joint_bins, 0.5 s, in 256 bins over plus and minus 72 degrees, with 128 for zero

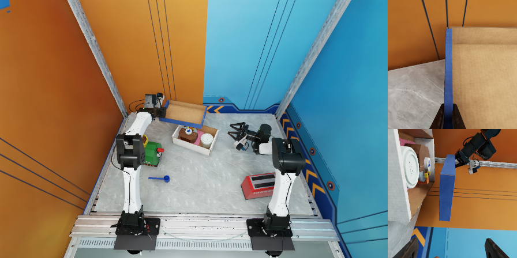R joints -3 126 64 64 -71 -92, 480 -170 150, 37 93 1, -7 1 100, 74. L joints -2 133 119 -27 9 7, 632 256 152, 74 -17 -65, -23 -97 0, 9. Camera -123 40 882, 64 1 -77, 1 -100 0

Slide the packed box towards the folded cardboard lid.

128 128 127 128 128 128 205 117 133 137 123 128 128 0
